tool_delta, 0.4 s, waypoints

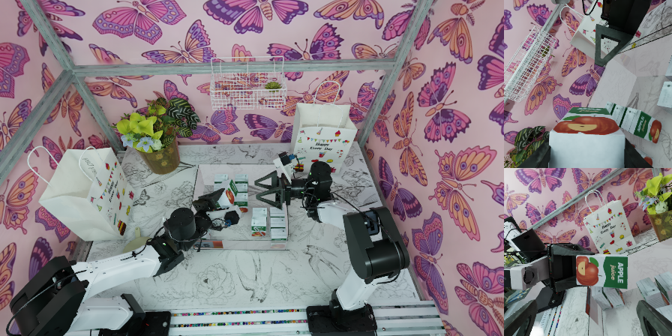R 18 669 451, -100 -1 -4, -4 50 87, 92. L -88 691 435, 56 13 82, 39 83 -40, 50. Camera 919, -1 78 62, 100 1 0

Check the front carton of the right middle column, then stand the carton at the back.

R491509499495504603501 L498489501508484562490
